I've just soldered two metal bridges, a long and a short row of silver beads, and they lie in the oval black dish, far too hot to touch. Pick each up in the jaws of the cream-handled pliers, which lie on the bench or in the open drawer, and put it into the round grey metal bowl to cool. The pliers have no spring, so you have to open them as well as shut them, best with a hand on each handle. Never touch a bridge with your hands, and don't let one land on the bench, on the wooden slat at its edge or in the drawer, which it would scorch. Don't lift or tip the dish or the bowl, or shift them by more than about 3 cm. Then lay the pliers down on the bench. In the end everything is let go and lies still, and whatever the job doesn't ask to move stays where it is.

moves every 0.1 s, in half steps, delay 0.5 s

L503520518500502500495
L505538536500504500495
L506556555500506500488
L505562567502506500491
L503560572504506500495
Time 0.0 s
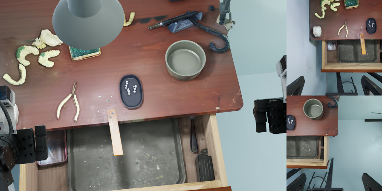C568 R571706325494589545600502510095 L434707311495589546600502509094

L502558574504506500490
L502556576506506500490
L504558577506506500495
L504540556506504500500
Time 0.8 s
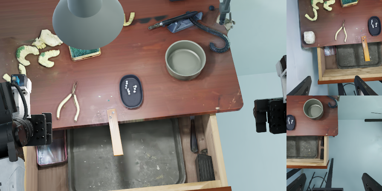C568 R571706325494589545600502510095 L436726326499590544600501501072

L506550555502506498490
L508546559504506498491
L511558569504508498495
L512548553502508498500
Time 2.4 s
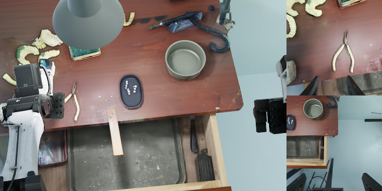C568 R571706325494589545600502510095 L438760353502590544600501493047

L510530503
L510530501
L510532499
L510528499498504496500
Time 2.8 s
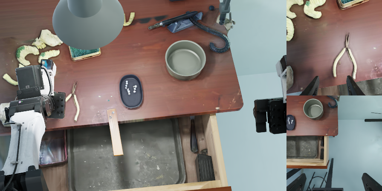C568 R571706325494589545600502510095 L438764354502589546600502492047

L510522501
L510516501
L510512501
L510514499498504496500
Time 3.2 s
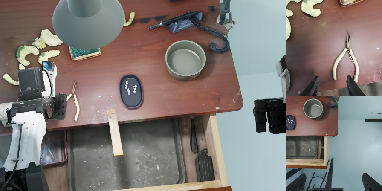C568 R571706325494589545600502510095 L438767355502589546600502492047

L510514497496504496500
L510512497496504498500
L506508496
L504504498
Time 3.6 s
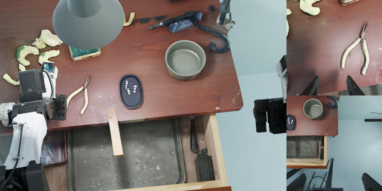C568 R571706325494589545600502510095 L437768355502589546600502492047

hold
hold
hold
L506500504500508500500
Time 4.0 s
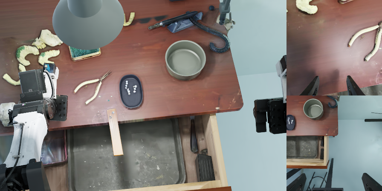C568 R571706325494589545600502510095 L439770355504589546600500491047

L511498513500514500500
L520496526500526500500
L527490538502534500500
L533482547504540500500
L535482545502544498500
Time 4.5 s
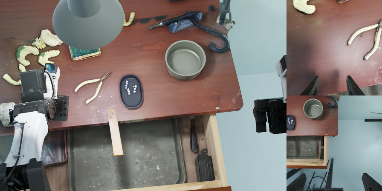C568 R571706325494589545600502510095 L439770355504589545599500490047

L537488543500546498500
L537492539500546498500
L537500535500546498500
L538502529498544498500
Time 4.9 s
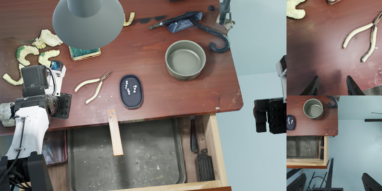C568 R571706325494589545600502510095 L441771359510589544598500478047

L529500520498534498500
L525498516498530498500
L523496512500526498500
L521496516500524498500
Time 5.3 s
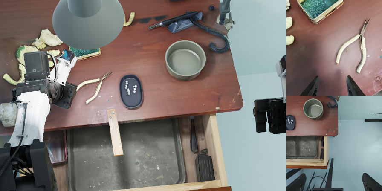C568 R571706325494589545600502510095 L446771367519589542591500458047

L519498513500522498500
L515496509498516498500
L514496507498514498500
L513494509498514498500
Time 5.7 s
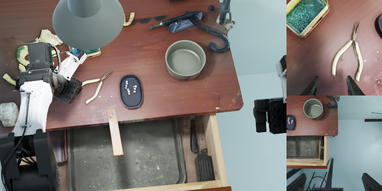C568 R571706325494589545600502510095 L450772371527589537581500442047

L515496511500516498500
L515496509500514498500
L512496503498510496500
L508494501498506496500
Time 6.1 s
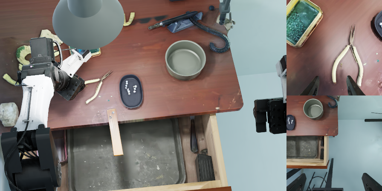C568 R571706325494589545600502510095 L452773373530589535576500436047

L506492500
L504492500
L504492500
L502492500
